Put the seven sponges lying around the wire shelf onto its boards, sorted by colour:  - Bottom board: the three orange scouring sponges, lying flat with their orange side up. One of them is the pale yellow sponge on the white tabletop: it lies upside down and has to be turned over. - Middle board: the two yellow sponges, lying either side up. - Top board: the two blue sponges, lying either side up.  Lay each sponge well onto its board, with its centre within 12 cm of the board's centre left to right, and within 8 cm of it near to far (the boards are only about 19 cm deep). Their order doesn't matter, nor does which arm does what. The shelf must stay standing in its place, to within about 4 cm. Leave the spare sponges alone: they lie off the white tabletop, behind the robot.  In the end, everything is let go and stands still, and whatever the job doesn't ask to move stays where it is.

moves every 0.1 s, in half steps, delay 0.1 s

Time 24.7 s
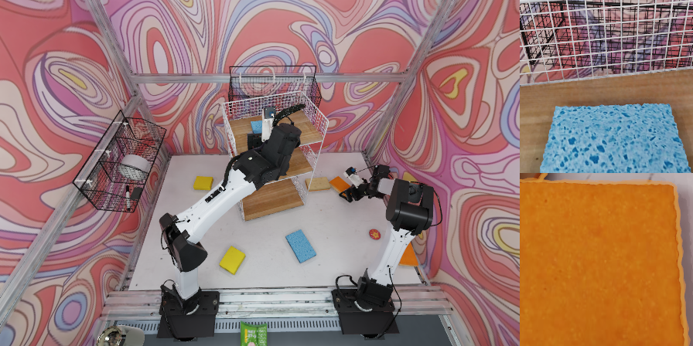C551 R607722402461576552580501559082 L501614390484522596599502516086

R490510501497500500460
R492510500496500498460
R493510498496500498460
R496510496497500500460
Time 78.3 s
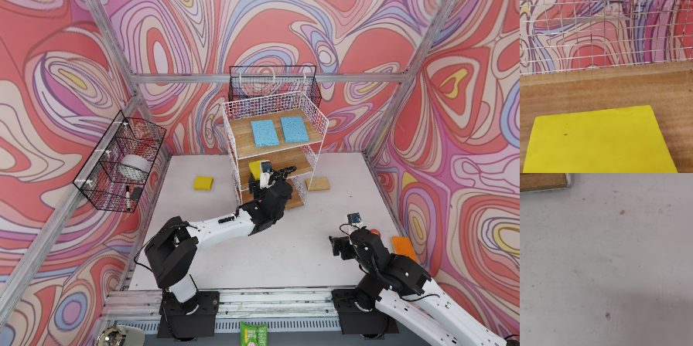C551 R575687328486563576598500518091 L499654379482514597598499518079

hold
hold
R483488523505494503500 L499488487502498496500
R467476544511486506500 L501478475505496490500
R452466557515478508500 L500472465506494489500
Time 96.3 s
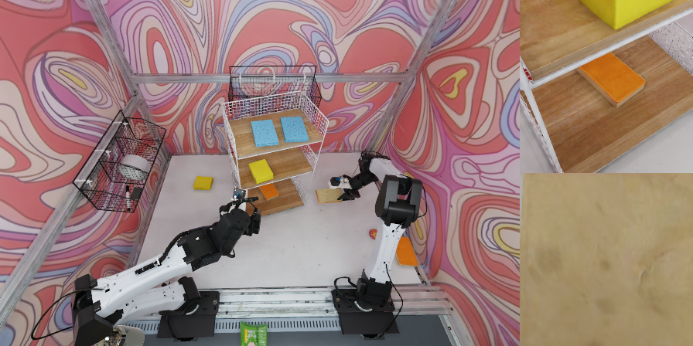C551 R587709385442581500490493599056 L488663347530546584595491471090

R493464480536504513490 L507490478479512471500
R473468473536502516490 L508488476478514469500
R468476461532502517490 L504488478478512469500
R456464469536500519490 L504484478478512469500
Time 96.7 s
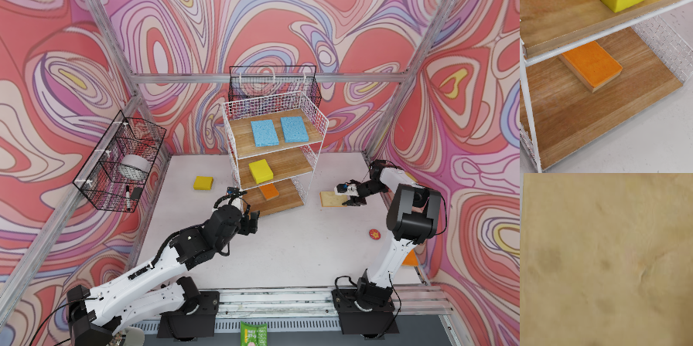C551 R588703377440579513494478597056 L487664345538550578592475470090

R444458483541496522490 L509484474476514468500
R437462481538494522490 L509484474478514469500
R427460488538490525490 L509480474476514468500
R414458494540488526490 L509478471476514465500
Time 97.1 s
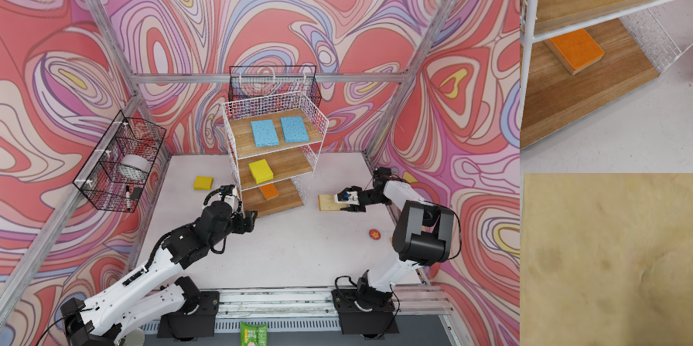C551 R582697369435572525494462592056 L486665344547553571587460471090

R415462498537486526490 L509476474479512468500
R414458500537486526490 L509474471478514466500
R413454502537484526490 L510476469478514466500
R418456501534484526490 L509476471479514468500
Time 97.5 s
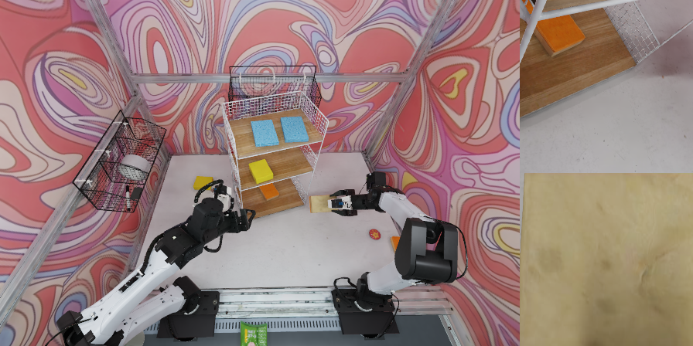C551 R570692366428562532492447584056 L486664342556553564580446475090

R416452500535484527490 L512476468478514466500
R415448498537482526490 L510476467478514466500
R421450499534482526490 L510480469478514469500
R419444497537480526490 L510480467478516469500
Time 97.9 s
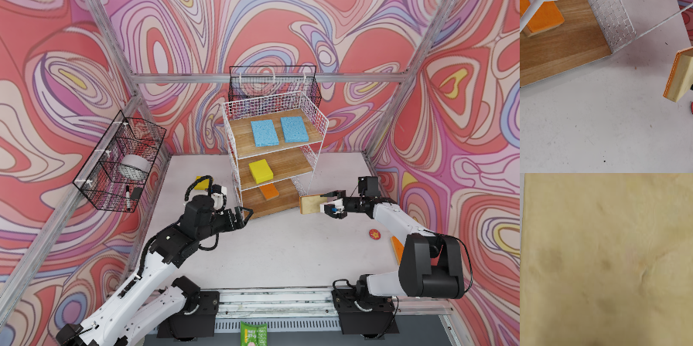C551 R558686363421550534490434574056 L485663340564550558571432480090

R420444494538480528490 L510482467476516468500
R423448492534480526490 L510484467479516468500
R423440489537480526490 L509484465479516468500
R420436486538478528490 L509488465476516468500
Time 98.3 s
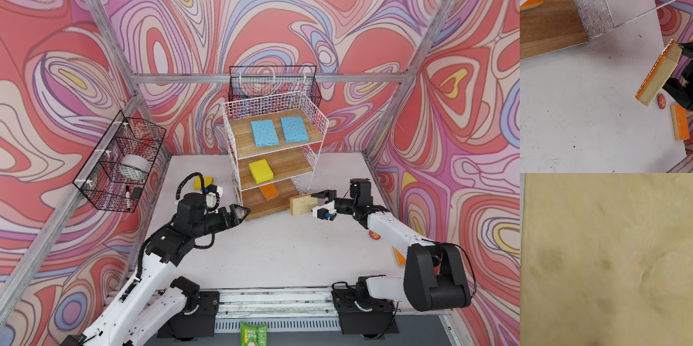C551 R547681361414538534490423563056 L485662338572546552561422485090

R426440483537480526490 L509486468479516471500
R423440477537478526490 L509486468478516469500
R423438475538480528490 L507486466479516468500
R431442474537480526490 L507486466480514469500
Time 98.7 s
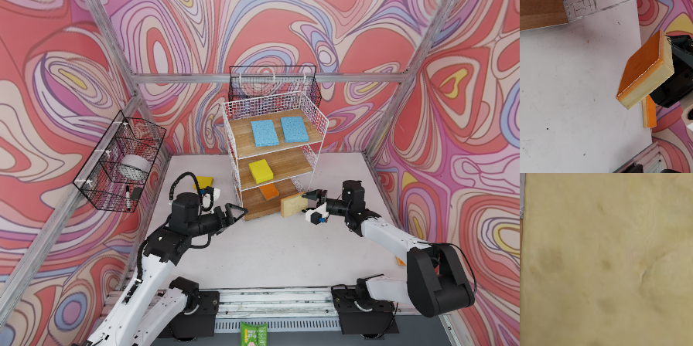C551 R536675357408525529492414550056 L484662336579541546550413493090

R429442472537482526490 L507482466480516469500
R428444473535482527490 L506478468481516466500
R437456478530486524490 L506480473483516469500
R440462478530488524490 L504482469482516468500
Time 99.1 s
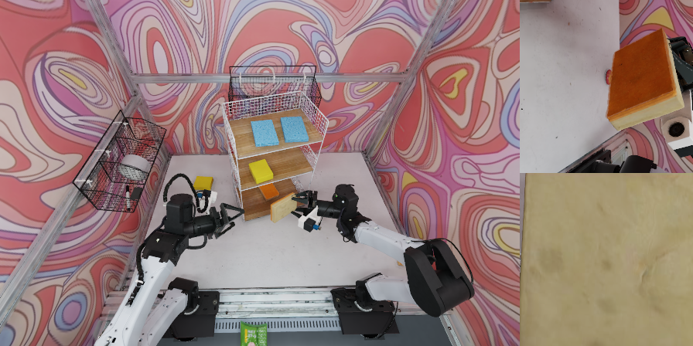C551 R524668351403512520496407537056 L483661334584535541538407501090

R443462479530490524490 L506480468483518469500
R443462476528488526490 L504480469485516471500
R452466479524492524490 L506480471486516472500
R461468484523494522490 L504482472487516477500
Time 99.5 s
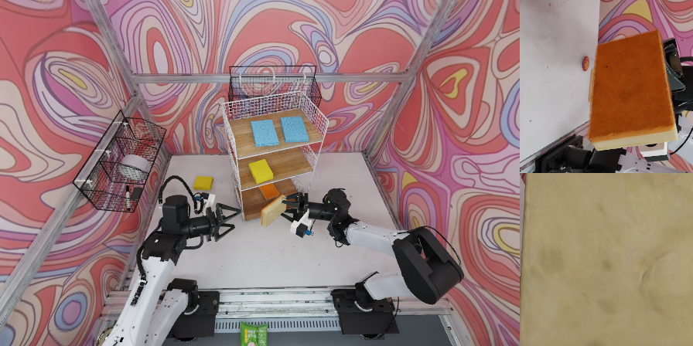C551 R515665347401503512501404527056 L483661332589528536526404509090

R465470485520496519490 L504482475488514478500
R471474489518496517490 L504482475491514481500
R476476492515498516490 L506486476491512484500
R479480495512498513490 L503490479492512485500
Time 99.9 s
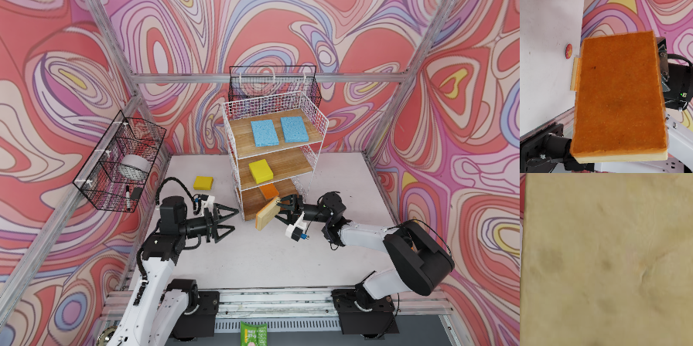C551 R510663344400497508504402520056 L483660331592522533519403513090

R479482495509498513490 L502492482494510487500
R478484496509498513490 L502492482494510487500
R478484496509498513490 L501492480492510488500
R480482499508498512490 L502490482493508490500
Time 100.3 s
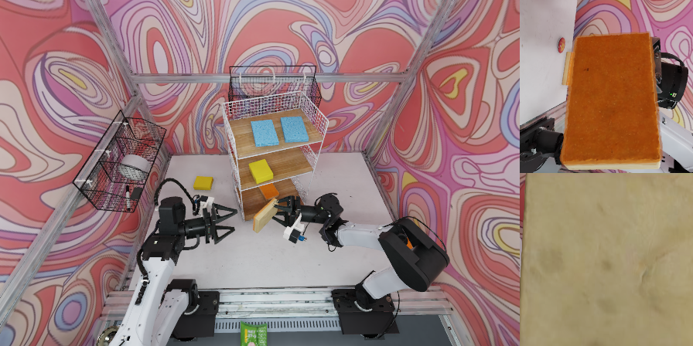C551 R508664343400495506506402519056 L482660331593520532515402516090

R487478501508500512490 L505492482495508491500
R491476502508502512490 L507492481496510493500
R491480502507502510490 L505494482497510494500
R491482502507502510490 L507492483497508494500
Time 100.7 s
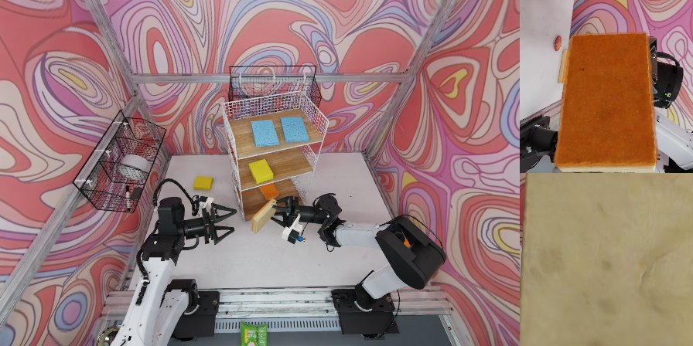C551 R507663342400495505506402518056 L482659330593518531514402517090

R493482501507500510490 L505494485499506496500
R494482503507500510490 L503496489
R499482501507500507490 L502500493
R500482500507500507490 L502502496
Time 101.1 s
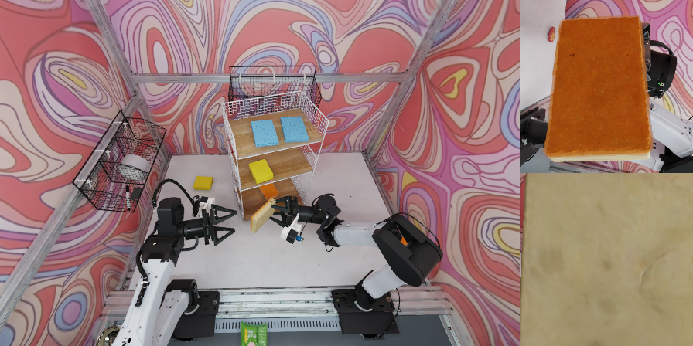C551 R506663343400493505508402518056 L483658328594516529512402516090

R500486497507500505490
R500492500
R500500500
hold
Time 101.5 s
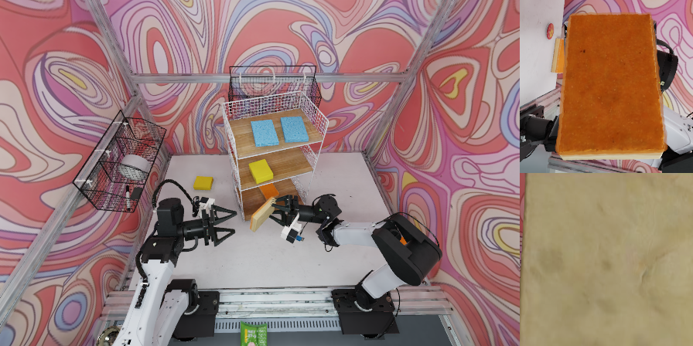C551 R506661343401490505511402515056 L483658328595516528512402516090

R500504500
R500506500
R500504500
R500504500
R500504500
R500504500
R500504500
R500504500
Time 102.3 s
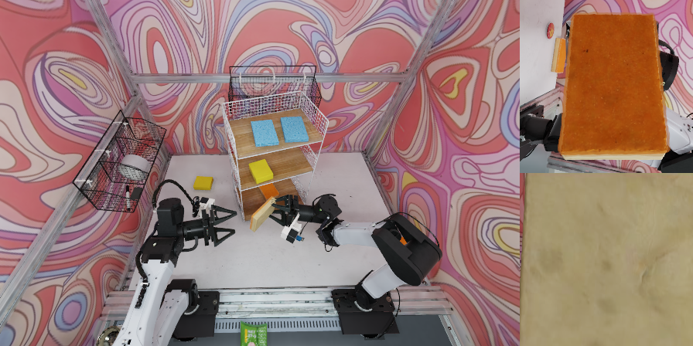C551 R506661343401489505511402514056 L483658328595516528512402517090

R500504500 L506496519505488503500
L512490535511478503500
L535486527515478502500
L553476520518480500500
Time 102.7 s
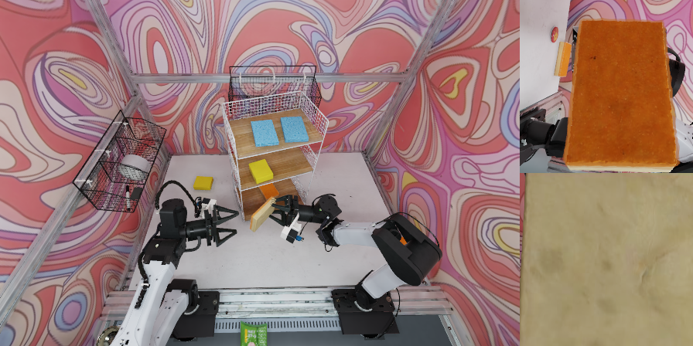C551 R506661343401490505511402515056 L485660329594518530513403519090

L563478522516484497500
L555480534512482495500
L544486546509480495500
L529484544509482495500
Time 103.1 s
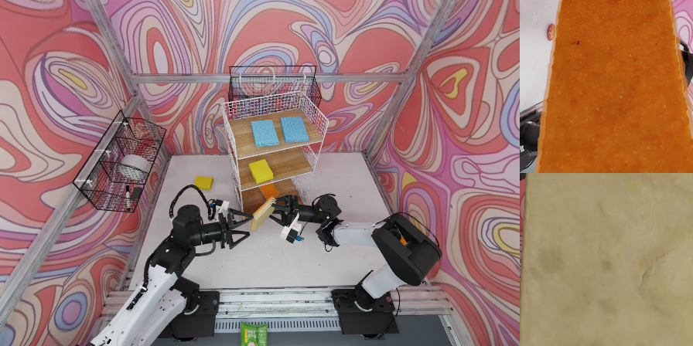C551 R506661343401490505511402515056 L496660327594518530514402516090

L522482539510484493500
L519480534512488495500
L520482528512492495500
L517480525512494495500
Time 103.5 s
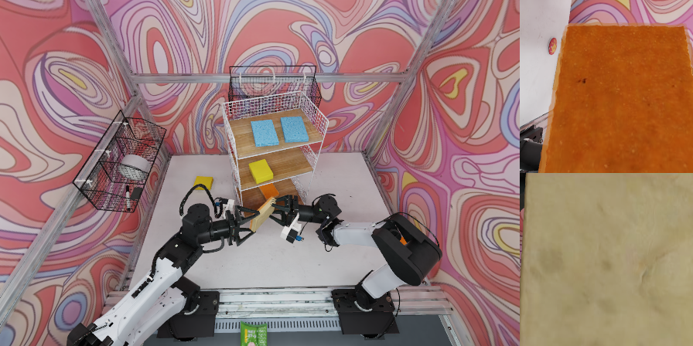C551 R506661343401490505511402515056 L500662331592520534514403518090

L514478522512494495500
L515480519509496495500
L513478518510496493500
L513480518509496495500
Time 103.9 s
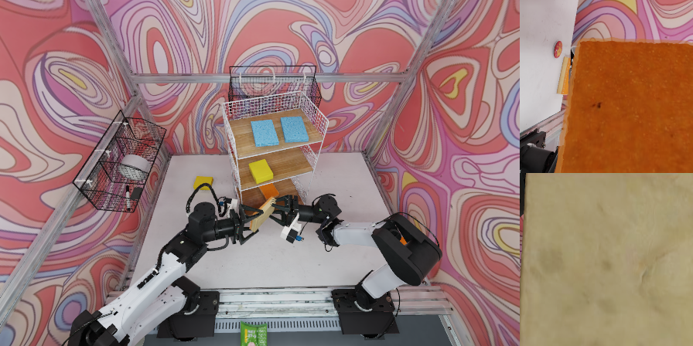C551 R506661343401490505511402515056 L502665333592522534515403520090

L511478515510496496500
L506476513510496496500
L502474511512496495500
L502472511512496495460
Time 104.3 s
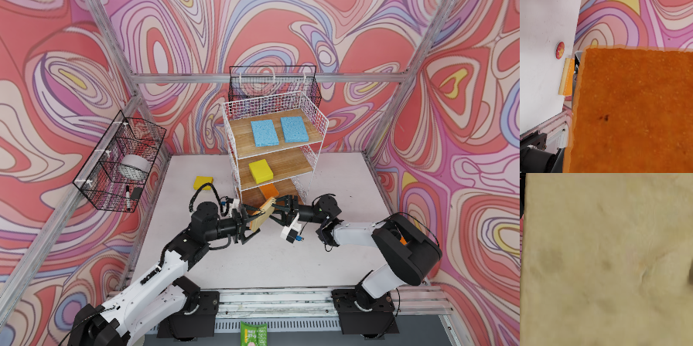C551 R506661343401490505510402515056 L503666333591522534516404521090

L502472511512498495460
R501494501 L502478509507498496460
R501488501 L501488507504498499460
R501488501 L501488507504498499460
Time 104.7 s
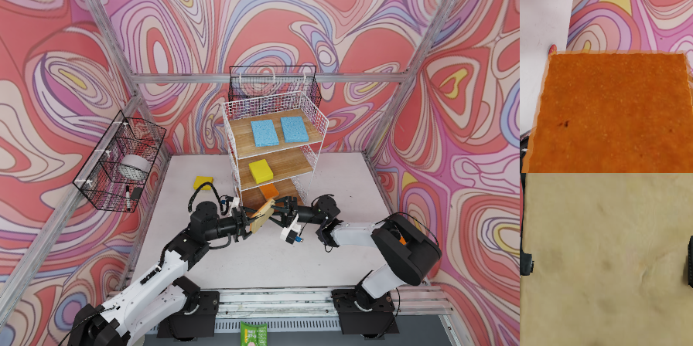C551 R505663342400492504509402517056 L503664334592520535514403518056

R501488501 L501488504504498499460
R501488501 L501488504
R500490500 L500488503
R500490500 L500490503
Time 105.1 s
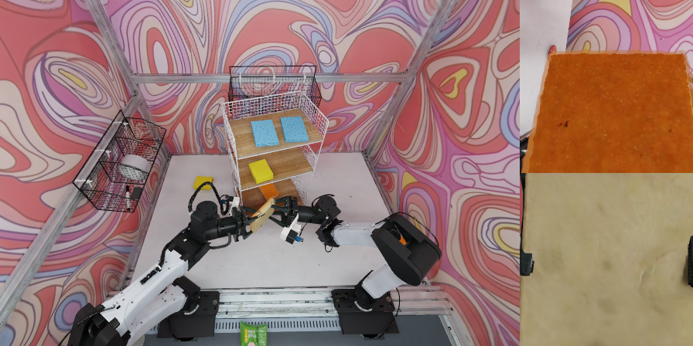C551 R505662342400491505509402516056 L504663334592520535514403518056

R500492500 L500490503
R500492500 L500492503
R500494500 L500492503
R499494499 L501492501
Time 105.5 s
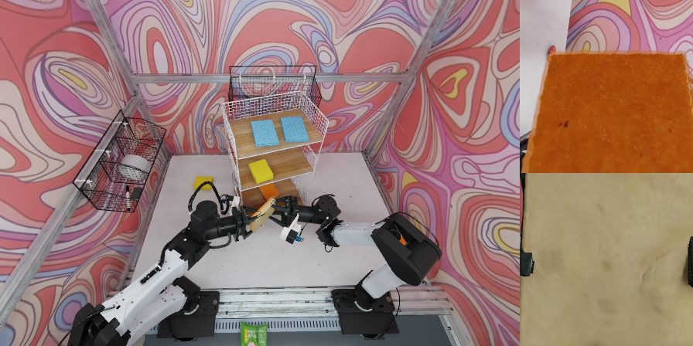C551 R506662342401491505510402516056 L504663334592520535514403517056

R499494499 L500494500
R499496499 L499494501
L500494500
L500496500
L500496500
hold
R500498500500500500537
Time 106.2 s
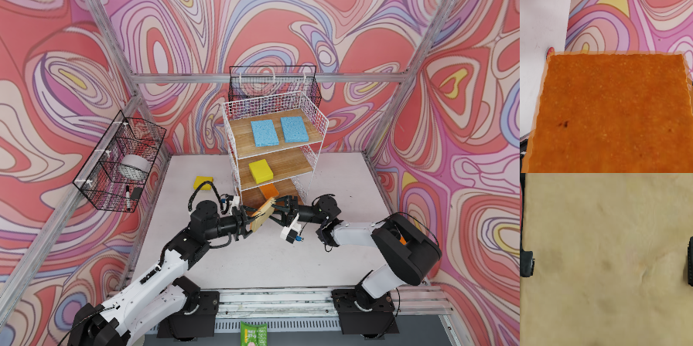C551 R506662343401490505510402515056 L504663335592519535514402517056

R500498500500500500536
R500500500500500500530
R500512500495500497500 L499504496
R500518500493500495500 L500506494
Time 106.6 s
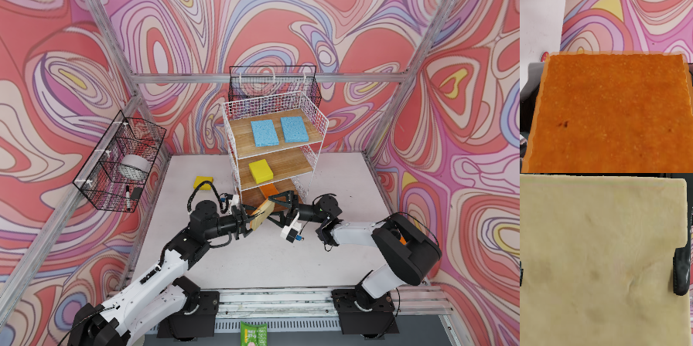C551 R506659343401488505513402512090 L504661336591518537513402516056

R500518500492500494500 L500508494
R500518500493500495500 L500508494
R520516493496496496500 L499508496
R542510484499494499500 L500508494
